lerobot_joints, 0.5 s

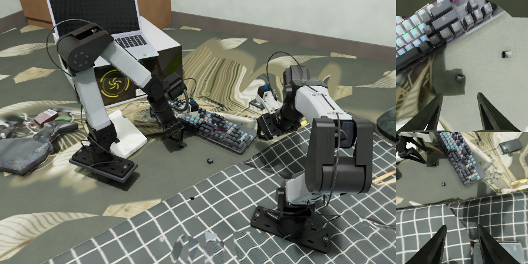R joints 23 56 44 -49 -15 -25, 203 -165 206, 33 42 -85, 79 -62 -1, 55. L joints -29 84 32 -19 4 10, 231 159 65, 25 -21 -94, -64 -77 0, 63. Camera -584 -310 822, 71 33 -62, 42 -91 0
{"right_j1.pos": 23.2, "right_j2.pos": 56.3, "right_j3.pos": 44.0, "right_j4.pos": -48.8, "right_j5.pos": -14.9, "right_j6.pos": -24.6, "right_grip.pos": 60, "left_j1.pos": -29.0, "left_j2.pos": 84.5, "left_j3.pos": 32.1, "left_j4.pos": -18.6, "left_j5.pos": 3.7, "left_j6.pos": 10.1, "left_grip.pos": 69}

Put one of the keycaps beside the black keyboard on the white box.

{"right_j1.pos": 23.2, "right_j2.pos": 56.2, "right_j3.pos": 44.0, "right_j4.pos": -48.8, "right_j5.pos": -14.9, "right_j6.pos": -24.7, "right_grip.pos": 61, "left_j1.pos": -28.2, "left_j2.pos": 91.2, "left_j3.pos": 31.0, "left_j4.pos": -11.1, "left_j5.pos": 5.2, "left_j6.pos": 14.6, "left_grip.pos": 68}
